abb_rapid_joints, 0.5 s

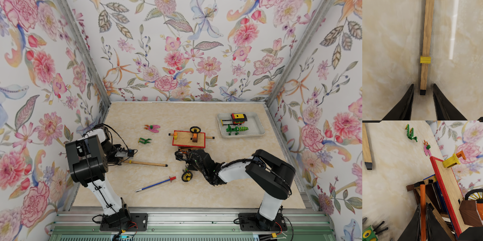R joints 53 104 40 33 18 -39, 311 19 58, 73 46 -49, 67 -35 66, 8. L joints 22 108 66 -54 11 114, 292 387 14, -1 -21 -98, -100 3 0, 35. Camera -137 60 876, 64 -1 -77, 0 -100 1
T_ROB_R: MoveAbsJ [52.9,104.4,40.3,32.8,17.7,-39.1], vmax, fine, tool0;
T_ROB_R: g_MoveTo 8.0;
T_ROB_L: MoveAbsJ [21.8,108.3,66.3,-53.7,10.8,114.1], vmax, fine, tool0;
T_ROB_L: g_MoveTo 35.2;

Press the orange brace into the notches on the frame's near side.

T_ROB_R: MoveAbsJ [52.9,104.6,40.9,33.3,17.7,-39.4], vmax, fine, tool0;
T_ROB_R: g_MoveTo 0.0;
T_ROB_L: g_MoveTo 34.3;
